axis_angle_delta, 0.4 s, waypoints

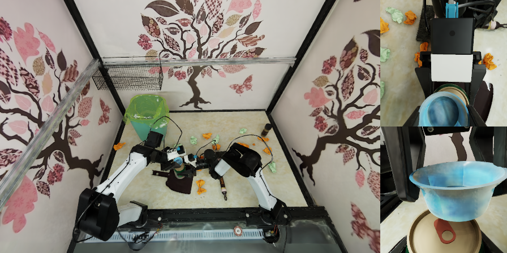R 230 124 90, -16 99 -3, 99 16 1, 64. L 237 127 160, 16 -64 -76, -98 -17 -6, 47. Camera -125 56 888, 63 0 -77, -2 -100 -1

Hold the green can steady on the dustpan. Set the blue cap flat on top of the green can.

right position: 0.0 0.0 0.0; gripper: 5.6
left position: -0.6 -0.2 -1.4; rotation: -0.11 0.99 0.00 3.6; gripper: 3.6
